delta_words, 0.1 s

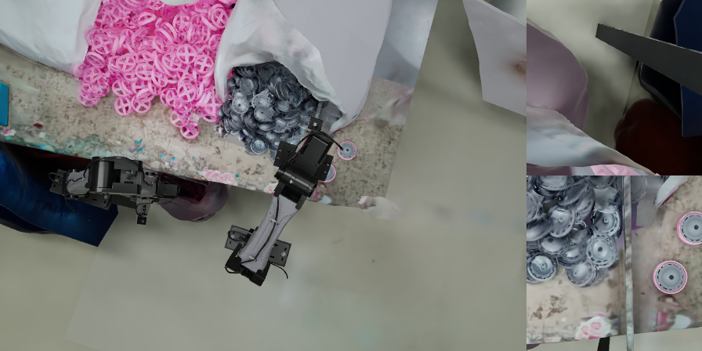R 124 1045 225, 15 89 44, 95 -1 -30, 92. L -431 1505 167, -34 94 -2, -94 -34 6, 15. Camera 1351, 1 99 16, 100 -1 0

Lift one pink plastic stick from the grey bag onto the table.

L right 4 up 8 tipaway 0 close 15
